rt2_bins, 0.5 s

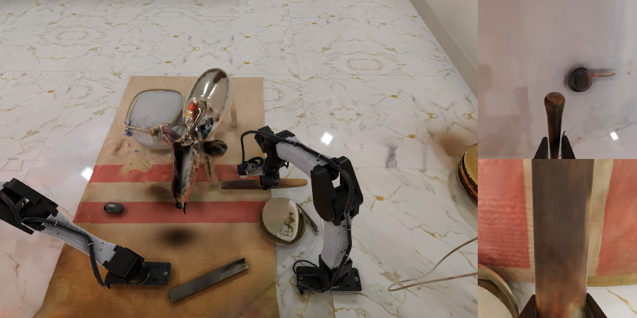R 318 -107 71, -5 16 -99, 100 4 -5, 38. L 191 755 64, -3 3 -100, 97 25 -2, 10. Camera -145 -31 928, 55 2 -83, 3 -100 -1

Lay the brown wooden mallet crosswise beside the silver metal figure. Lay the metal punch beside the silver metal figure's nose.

0 128 128 128 128 127 128 255 128 129 128 128 128 128 255
